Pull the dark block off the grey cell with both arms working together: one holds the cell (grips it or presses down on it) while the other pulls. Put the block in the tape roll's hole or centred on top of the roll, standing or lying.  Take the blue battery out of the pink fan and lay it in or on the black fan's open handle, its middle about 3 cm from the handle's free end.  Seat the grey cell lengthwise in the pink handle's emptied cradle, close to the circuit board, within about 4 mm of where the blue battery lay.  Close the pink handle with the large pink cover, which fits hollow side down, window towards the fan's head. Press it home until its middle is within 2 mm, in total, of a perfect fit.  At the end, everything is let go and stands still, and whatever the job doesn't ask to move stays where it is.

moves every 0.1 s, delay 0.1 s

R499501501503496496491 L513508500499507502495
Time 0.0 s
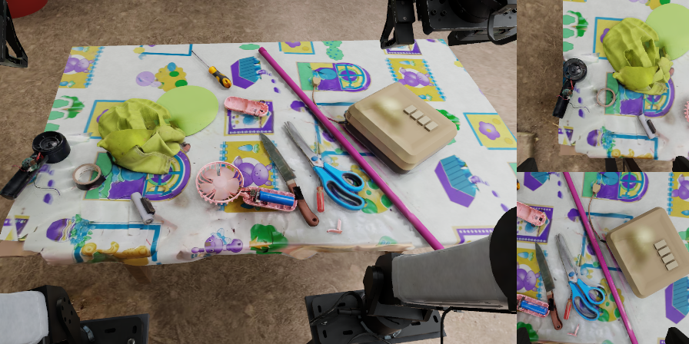C555 R562560344493587549599502511095 L426564329497589546599497511095

R498501501506492492491 L525516500497514503495
R499500501507491491495 L527517500497515504500
R498497503510489488491 L528514501499516505494
R498495505512487487491 L529514501501518506494
R498497506510488488495 L525512501501516505500
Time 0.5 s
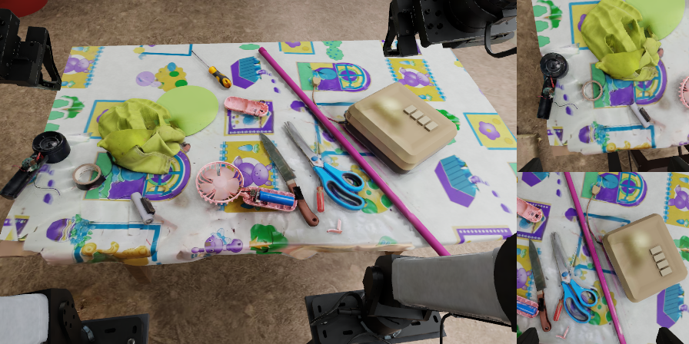C555 R561562343496584554598492520078 L437572329503592539600500493085

R499496507511488487491 L527513502501517506495
R498496508512487486491 L529514503501518506495
R498497507510488488495 L526513503501516505500
R498494507511488488490 L526513502500517505494
R498493508512487487490 L528514503500518506494
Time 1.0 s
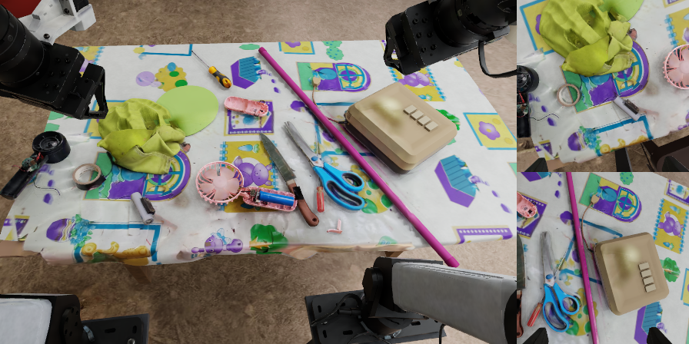C555 R561562343499579561592477532065 L449579329507593535596504471078

R497496507511488488495 L526514503500516505500
R497495507512487487491 L528517503499517505495
R497494508513487486491 L529520504498518505495
R497494507511489488495 L526518504499516505500
R496493508512488488491 L528520504498517505494
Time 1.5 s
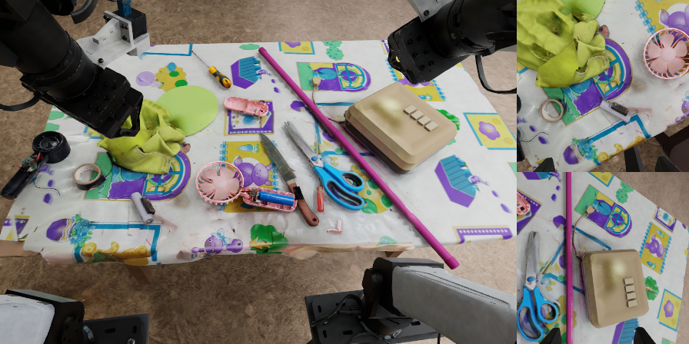C555 R560564343500573569582460542051 L463587328510595529585507448071

R496493508512487487491 L529520504498518505494
R497494507511488488495 L527517504499517504500
R496493507512487487491 L528520503498518504494
R495492508513486487491 L530521503498519505494
R496493507511488489495 L527518502498517504500
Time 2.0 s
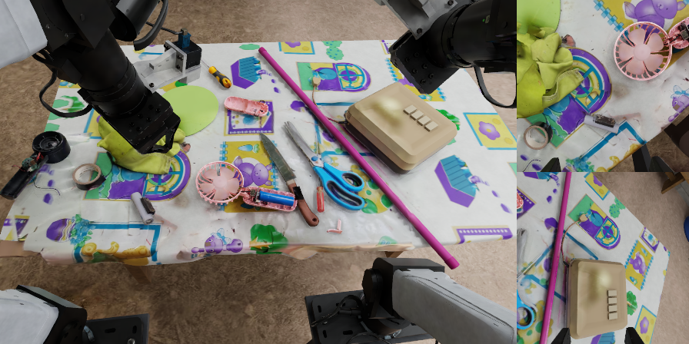C555 R560565344501565576569445547035 L474594329511597523571509430060

R496492507509491492500 L529521502498518505495
R496491507507494496500 L530521502498519505495
R496493506505496498500 L528519501498517504500
R496495504503497500500 L529521501497518504494
R496495503503498500500 L531520502498519504494
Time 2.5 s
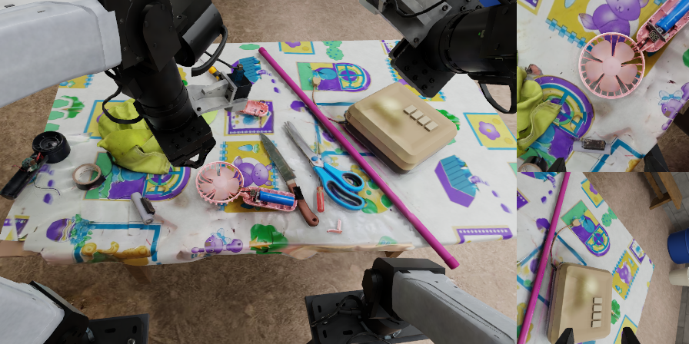C555 R560564345500561579562438548035 L486603329510598516553508416053

R497497502 L528516502498517503500
R498498502 L532516504498519503495
R498499501 L534514505499520503495
L532511505499518502500
L533515503498519503494
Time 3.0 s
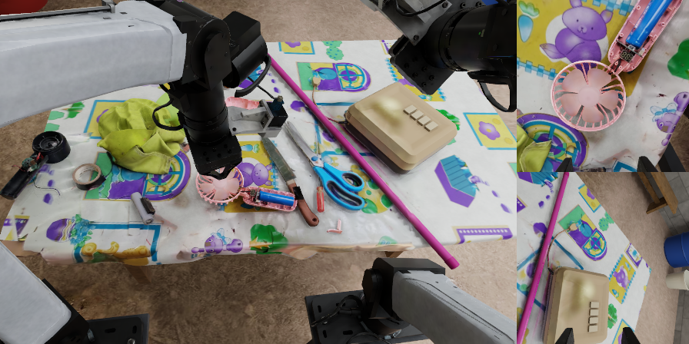C555 R559563346499559581561437547035 L499612328507599509531506405046

L533516503498520503494
L530514502498518503500
L530516500497519503495
L528514500497518503495
L528514500497517503500
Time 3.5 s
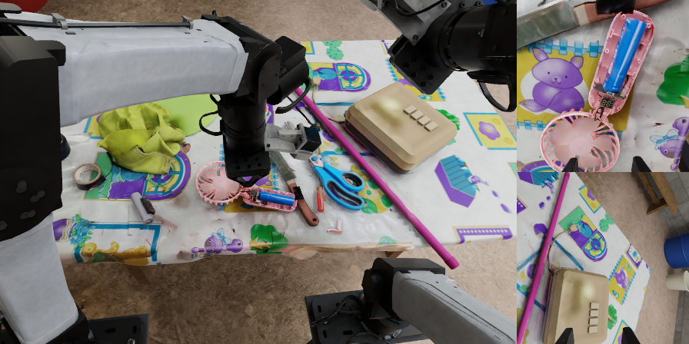C555 R559563346499559581561437547035 L511619329504600504510504401036

L519510498497513503500
L515508497497511503494
L513506498497510502494
L514507498497510502500
L511508495497509503500
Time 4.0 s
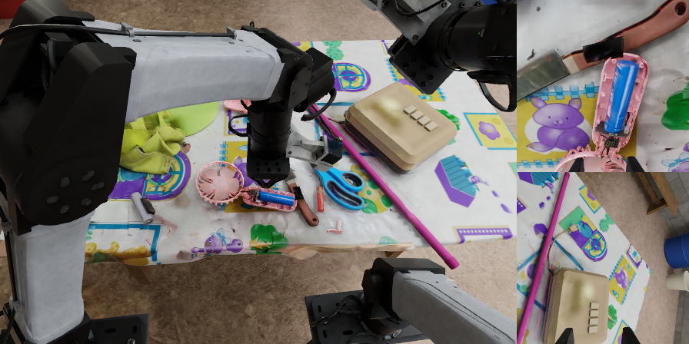C555 R559563346499559581561437547035 L519623330503600503496503400031

L508507494496508503500
L507505494496507503500
L507504495497507503500
L507505494496507503500
L506506493496506503500
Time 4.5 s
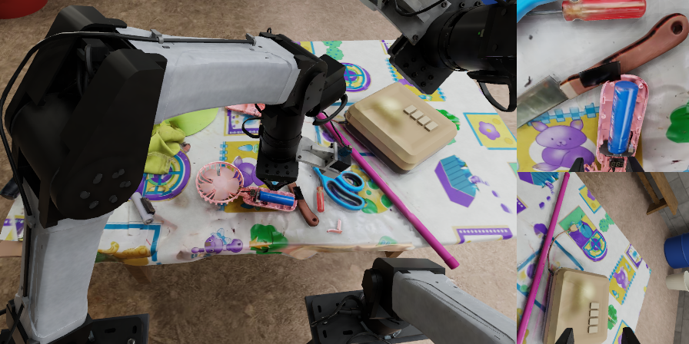C555 R559563346499559581561437547035 L522625330502600502489502401031

L503504494496505503500
L500503494497503503500
L499501494497503502500
L499501494497502502500
L499501494497502502500
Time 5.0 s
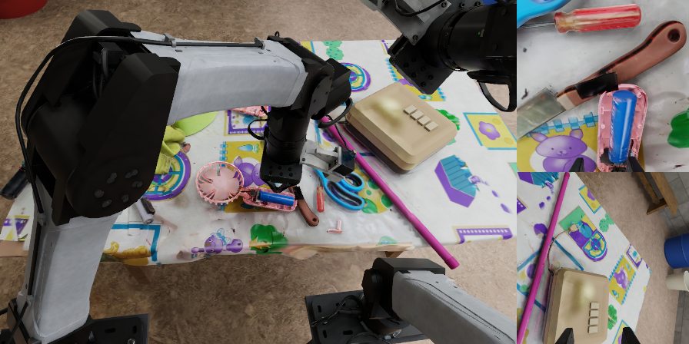C555 R559563346499559581561437547035 L523626330501600501486501401031

L499500494497502502500
L499501495498502502500
L499501496
L500501497
hold
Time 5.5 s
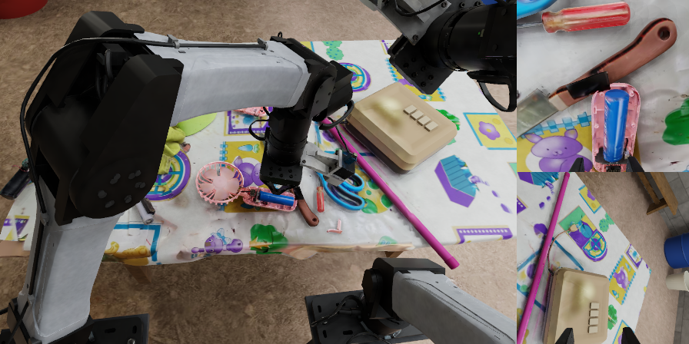C555 R559563346499559581561437547035 L523627329499600499484499401031

hold
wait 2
L501507497499501498500
L501515494499502496500
L501520493499502496500
L501519495500501497500
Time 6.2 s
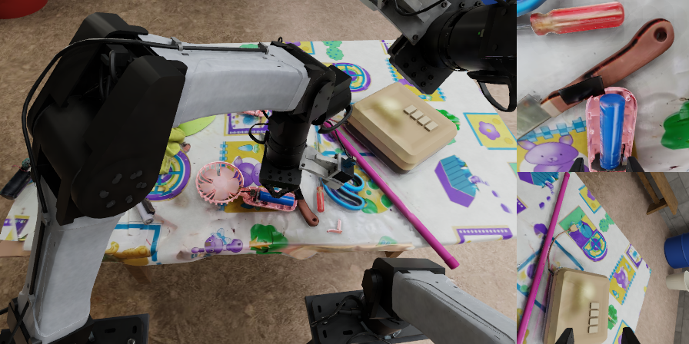C555 R559563346499559581561437547035 L522631327498600496483496402031

L505512500502501496500
L506510502502500496500
L504508501501500497500
L502506500
L501505499
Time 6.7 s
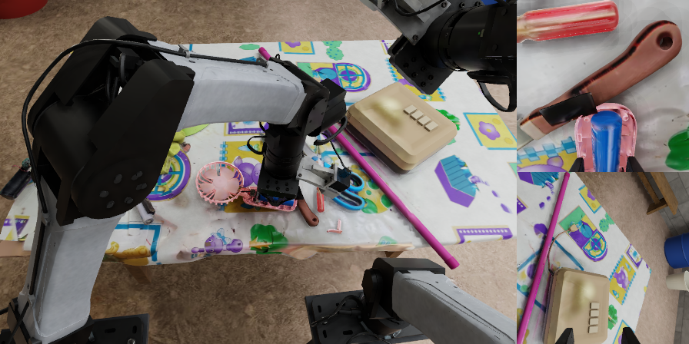C555 R559563346499559580561437547035 L524633327501600498482498402031

L499505499
L499505498
L499504498
hold
hold
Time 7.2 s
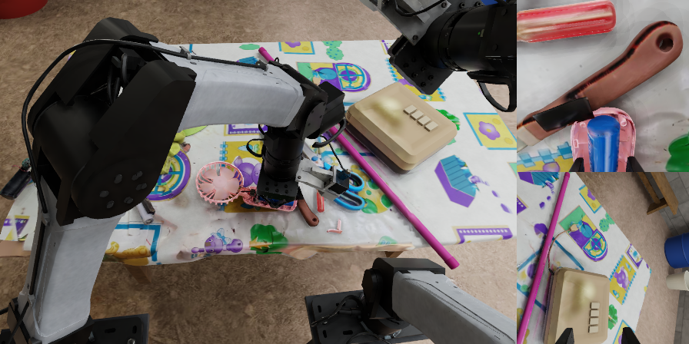C555 R559563346499559580561437548035 L523635326501600497482497402031

L500499501500500499469
L500499501500500499469
L500499501501500500483
L500499501501500500483
L500499501501500500483
L499494500
L499489500
L498475500
L497461501501499499490
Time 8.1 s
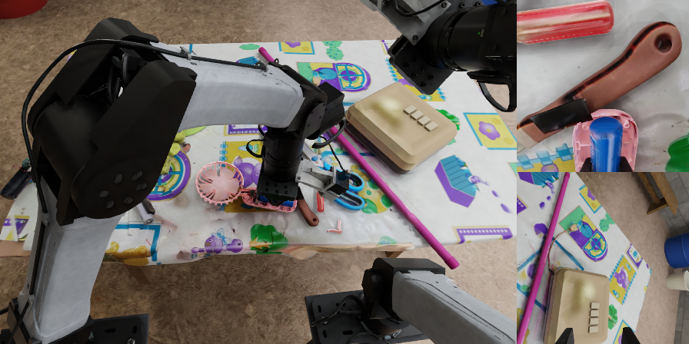C555 R559563346499559580561437548035 L523635326501600497482497402018

L483459502502493498490
L470462503503488496490
L460470502503485496490
R489506498502496497500 L455481503503482497490
R478512497504492493500 L458487505503481496490
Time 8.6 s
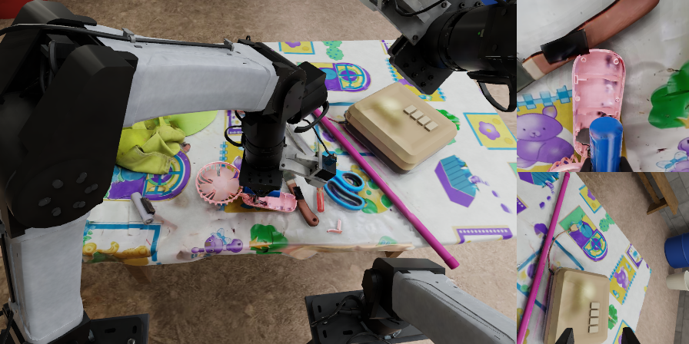C555 R558563346499559580561436548035 L512626326503600498493498400018

R471517496506490491500 L460490506504481495490
R472516498509490489500 L461488508505481494490
R475512501511491488500 L462487509506481494490
R476510503512492488500 L463488508506481494490
R476508503513492488500 L462489508505481494490
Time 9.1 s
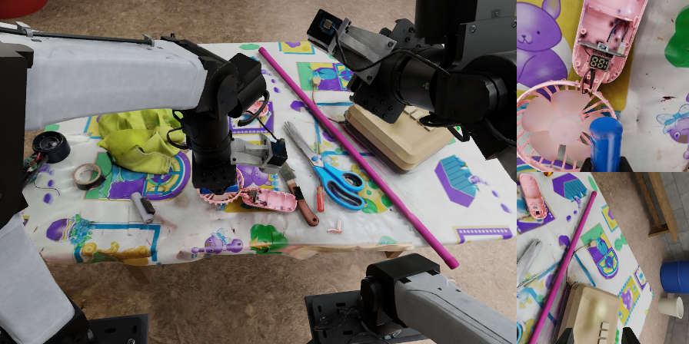C555 R544572341489556582543428555035 L493625326506600502516501401018

R476507503513492489500 L461490508505481494490
R476508503513492489500 L462490508505482494490
R475508504513492489500 L462490507505482495490
R474508503514491489500 L461490507505482495490
R474507503513492489500 L462491507505482495490
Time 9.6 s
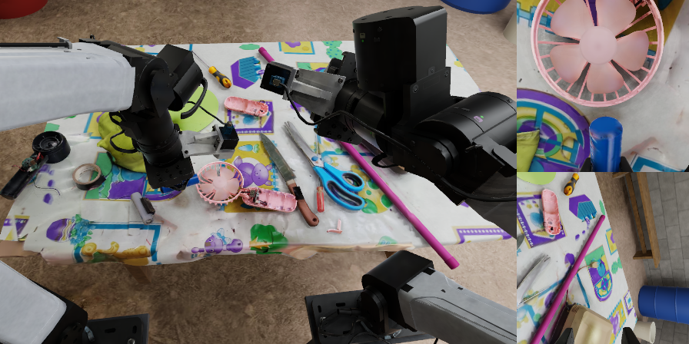C555 R532580340483550585523418553035 L475624328510599506539502408018

R474507503513491490500 L461491507505482495490
R472507503513491490500 L460491507506483495490
R472509503513491490500 L461491507506484495490
R471510503513491490500 L460491506506484495490
R471509503513491490500 L460491507506485496490
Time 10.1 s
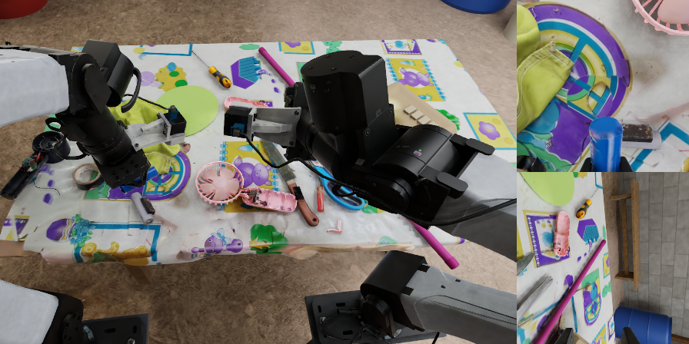C555 R520587338475544586503411546035 L456623329512599512562503421018

R471507502513491491500 L461492506505486496490
R470506501513490491500 L461492507505486496490
R469507501513490491500 L460492507506486496490
R470508501513490491500 L460492506506486496490
R469507501513490492500 L460492506506486497490
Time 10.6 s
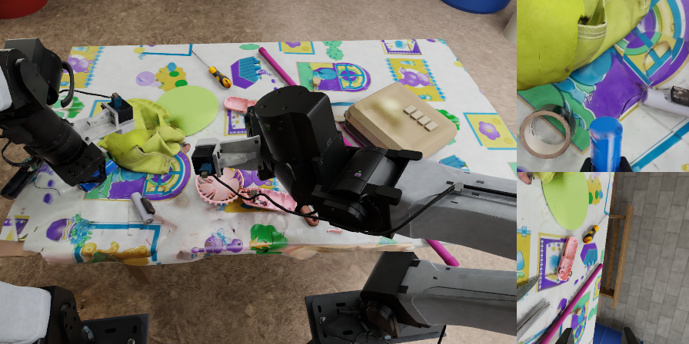C555 R507596337468541585482409537035 L438623330513598518579502438018

R469506500513489492500 L460492507505486497490
R469506500513489493500 L460492508505487497490
R469506499513489493500 L458492510505486497490
R468507499513489493500 L457491513506486497490
R470506498512489493500 L459490513506487497490
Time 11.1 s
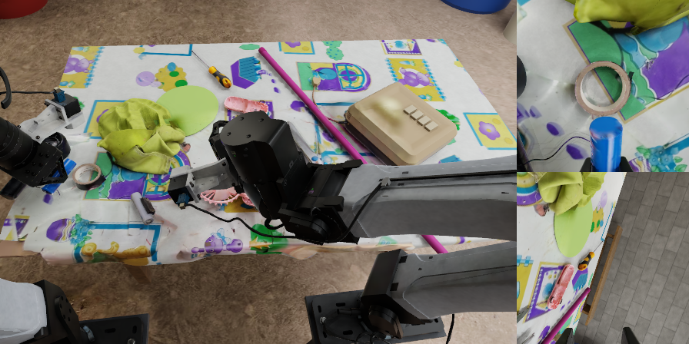C555 R494603336459538583465409524035 L421623329512597523590499457018

R479501499510492495500 L470490513506491498490
R482499499509493497500 L475490511506493499490
R483498499508493498500 L478491510505494499490
R483502499507493497500 L477491510505493499490
R485501499506494497500 L477491510504494500490
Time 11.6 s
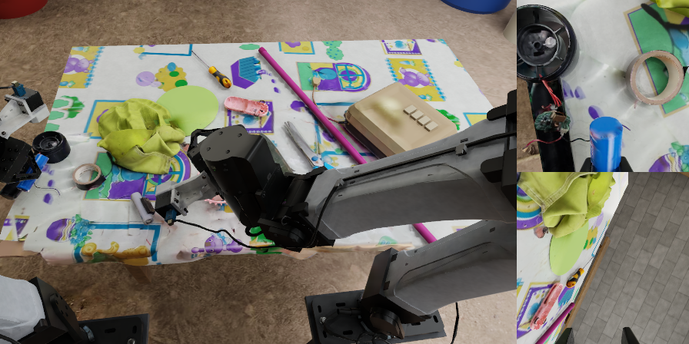C555 R487607335455535582457411514035 L411623330511596527595497469018

R486499499506494498500 L481491510504495500490
R487497499505495499500 L484491510504495500490
R487496500505495500500 L485491509504495500490
R488496500505496500500 L486492508504496500490
R487496500505496500500 L485491509504495500490
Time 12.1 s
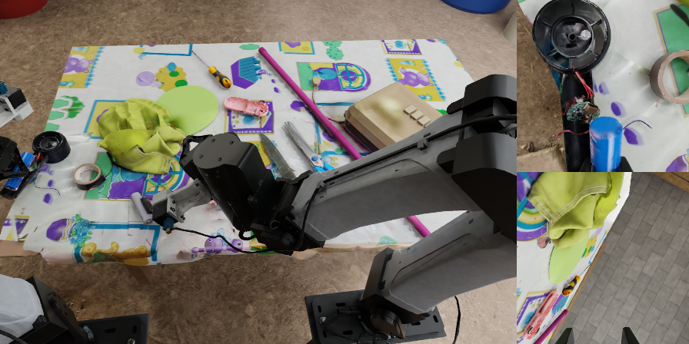C555 R485609335452535581452413509035 L406622331511595528596497473018

R488495500504496500500 L485491509504495500490
R490493500504497501500 L488491509504496500490
R492492501503497501500 L491492508503497500490
R493493501503498501500 L493492508503498500490
R494494501502498501500 L494492508503498500490
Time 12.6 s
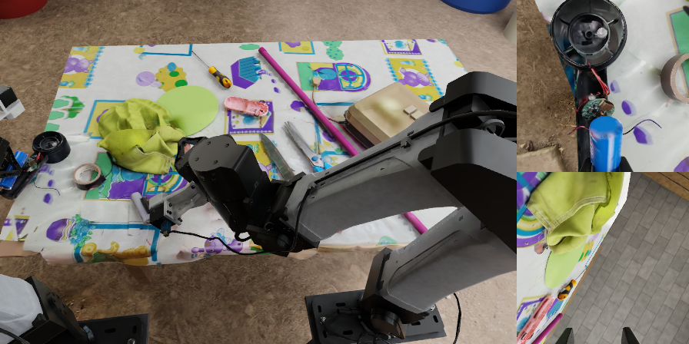C555 R483610334451534580451413507035 L404622331510595529597497475018

R495495501502498501500 L494492508503498500490
R496496501 L494492508503498500490
R497497501 L495493506502498500490
R499498501 L497496503
hold
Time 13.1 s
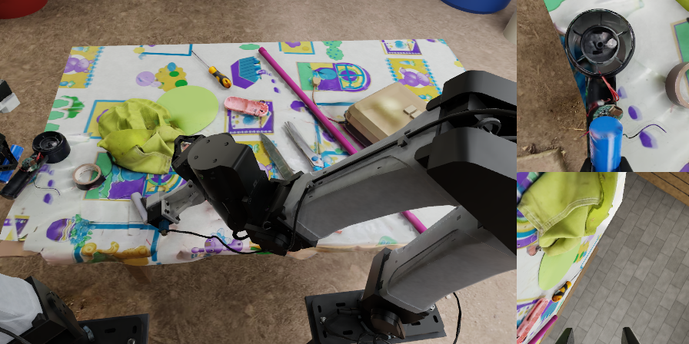C555 R481608334449532580451413504035 L402620333509594532597498476018

hold
hold
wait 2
R515505501496501500500 L500507498
R529510501492501499500 L499514498498500500490
R542515501488502498500 L499517498
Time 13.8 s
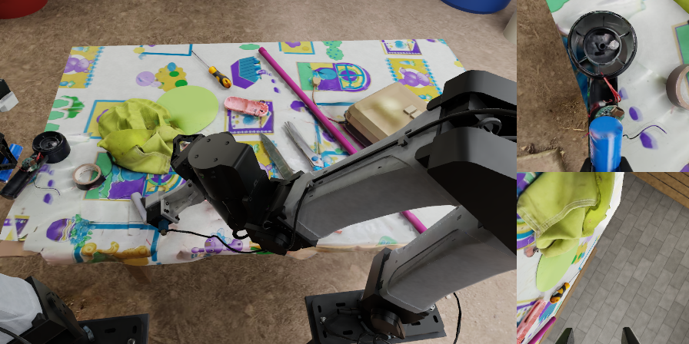C555 R483608335448532579452412505035 L402621333510594532597498477018

R549521499485502497500 L500519497
R533522495487500497500 L500517497
R519523492489499496500 L500515497
R508521491492498496500 L499511498
R506518492493499496500 L499509498
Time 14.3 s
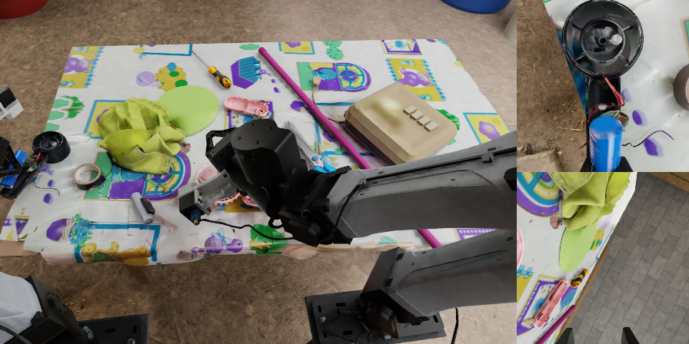C555 R494609336451539578453413514035 L402625333511595531597496477018

R506514493495499497500 L499507498
R506513494496500498500 L500507497
R505509495497500499500 L501506497
R503505497 L501506496
L501505497499500501514
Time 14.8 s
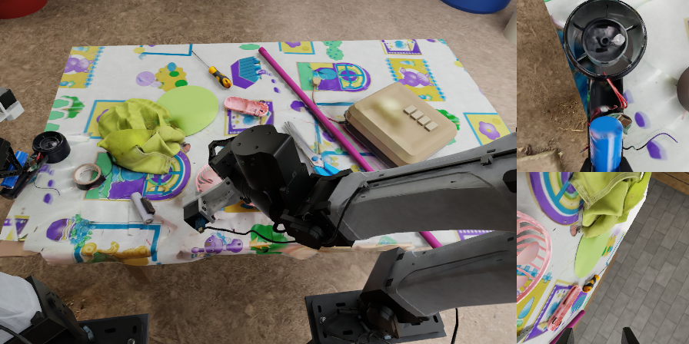C555 R496613335451544575450415517035 L402626333510595531597497477018

L500503498499500501512
L499501499500500501510
hold
hold
hold
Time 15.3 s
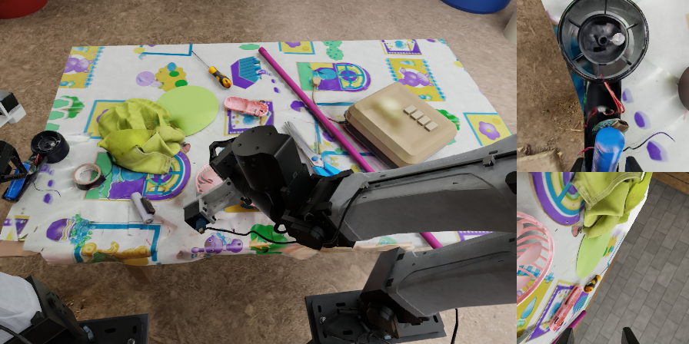C555 R496613335451544575451415517034 L402627332510595531597497477030

L499491499
L500483499
L513476498501505500500
L524469497503509499500
L537474495504514499505
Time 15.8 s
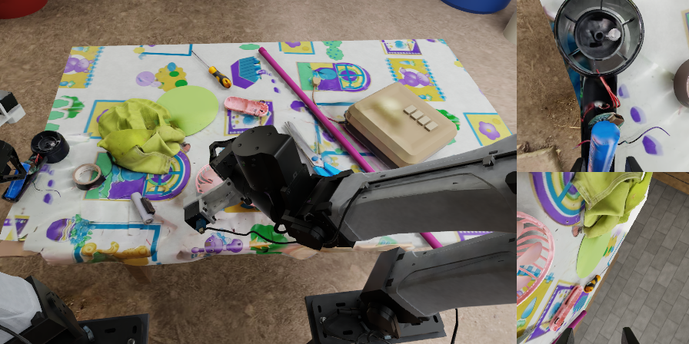C555 R496613335451544575451415517034 L404624331511595530597497476030

L547484494505518497505
L552496492504519495500
L553501490503519494505
L552500493505519495505
L550498495506519495500
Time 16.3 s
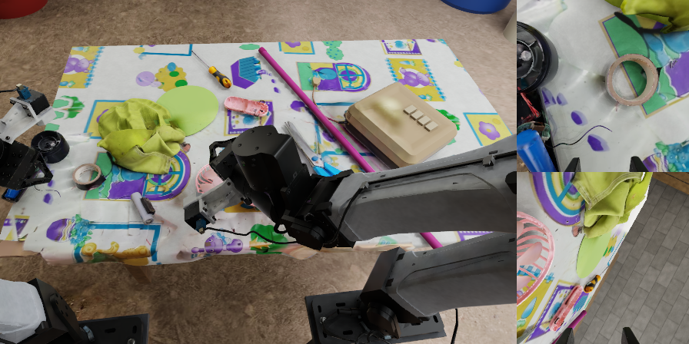C555 R496613335451544575451415517034 L421622328519594530590496457038

L549497495507519495500
L548497497507519496500
L548497497507519496500
L548497497507519495507
L547498497507518495507
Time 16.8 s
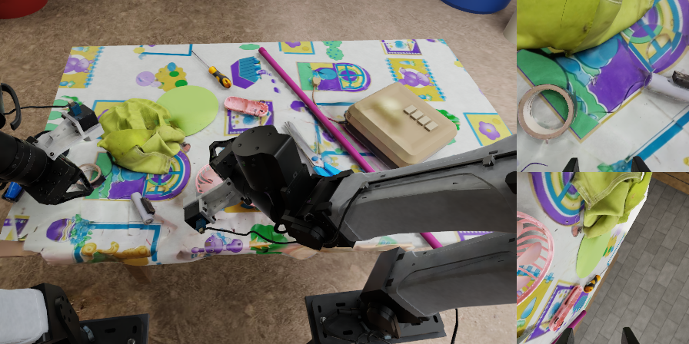C555 R496613335451544575451415517034 L439624325529592528577495437041

L545498497507517495500
L534496499506512496500
L528495501506510496505
L525495501506508496505
L525496500505508495500
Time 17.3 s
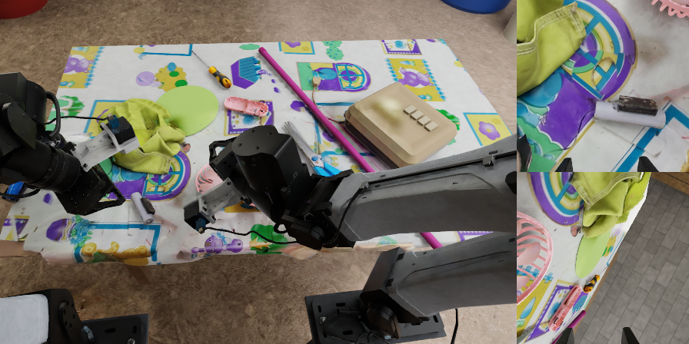C555 R496613335451543575451415517034 L452625323535590526565496424049

L523496499504507495500
L520495501504506496500
L518495501503505496500
L517495501503504496500
L516495500503504496500
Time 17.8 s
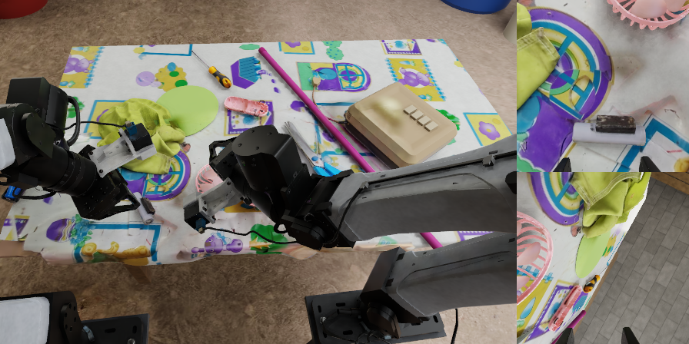C555 R496613335451543575451415517034 L458625322538589525559497419049

L516496499503504496500
L515495500502504496500
L512494501502502496500
L509494501502501496500
L508494501502501496500
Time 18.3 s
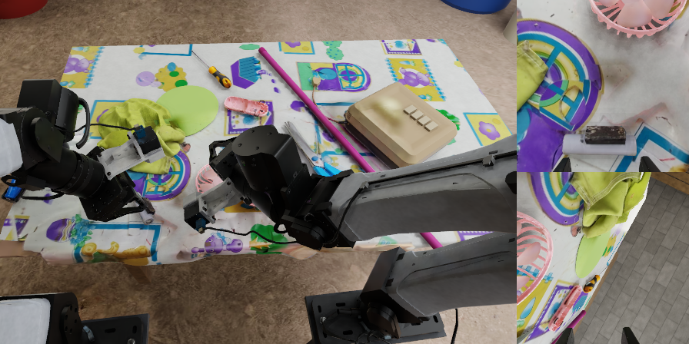C555 R496613335451543575451415517034 L460625321540589525556498418049

L507494501502501496500
L507495501502501496500
L507495501502501496500
L506496501501501497500
L505497500
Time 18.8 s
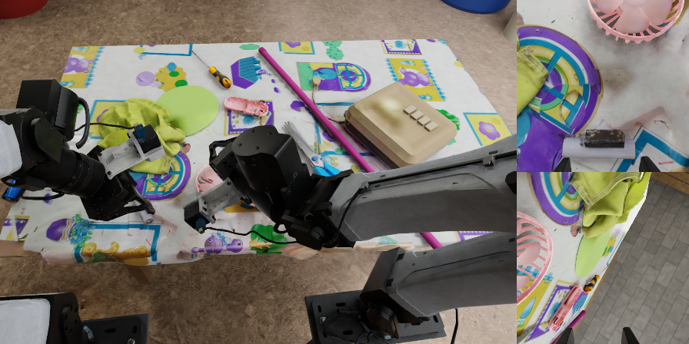C555 R496613335451543575451415517034 L461624322542587526556497417049

L503498500
hold
hold
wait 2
L502507503497500504500
L505515506494501507500
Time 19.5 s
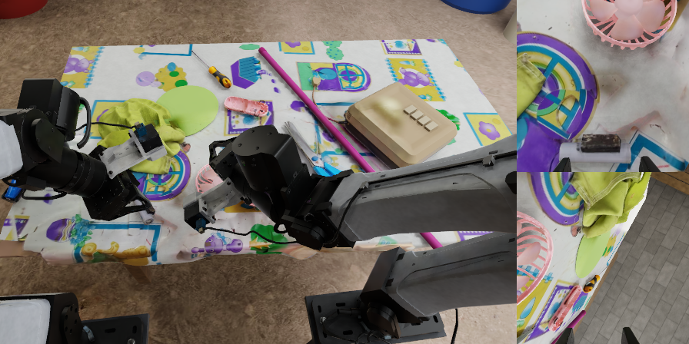C555 R496613335451543575451415517034 L463624321543587525555496417049

L505521508493501509500
L500522511494499510500
L496517511498497508500
L494514511500497506500
L493512509502498505500
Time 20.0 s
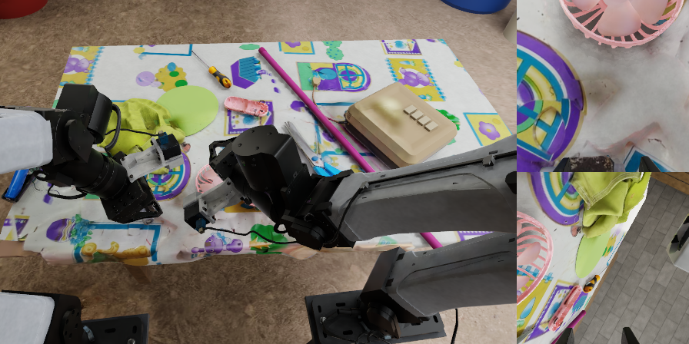C555 R496613335451543575451415517034 L466631322538591517554493416049

L494514506501498504500
L495513502500499504500
L495512500499499503500
L495509499498499503494
L495508499498499503494
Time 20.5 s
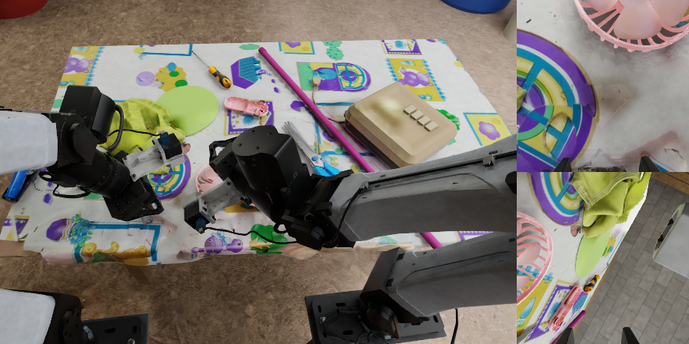C555 R496613335451543575451415517034 L466633324537591519554495416047

L495508498498499503500
L495508498498499503500
L495507498498499503500
L496505498
L497503499
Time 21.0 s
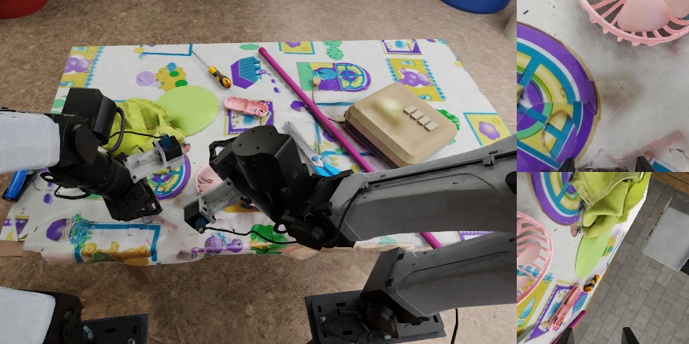C555 R496613335451543575451415517034 L465635324535592518555495417044

L498502499
L498502499
L499501499
hold
L499500500
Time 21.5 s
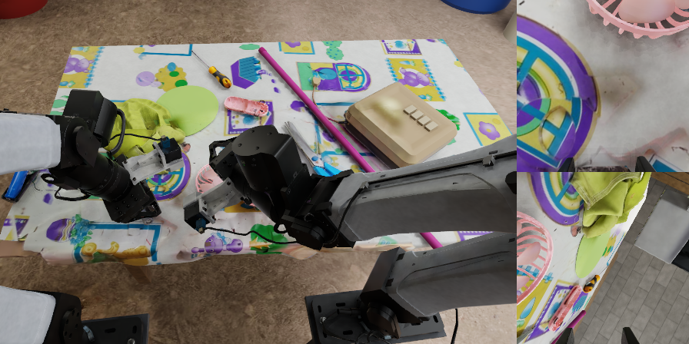C555 R496613335451543575451415517034 L464635323534592517555495417044

L499501500
hold
L499501499501501500460
L500500500501501500460
L499500499500501500464
L500500499500500500464
L500500499500501500464
L501494499
L501488500
L502474500500500499490
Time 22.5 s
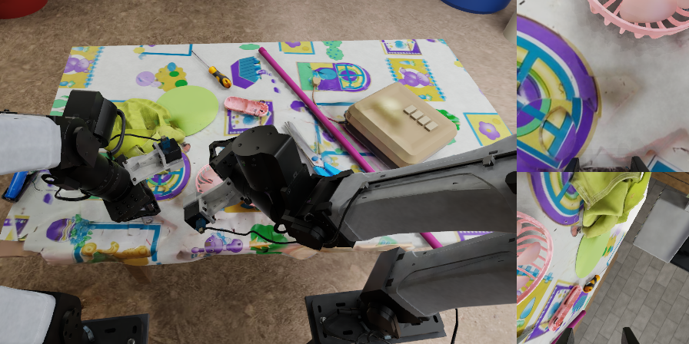C555 R496613335451543575451415517034 L464636323534592517555495417037

L502460502500499499490
L504458509496492498490
L505464512491486497490
L505478509485480496490
L506488506482478496490
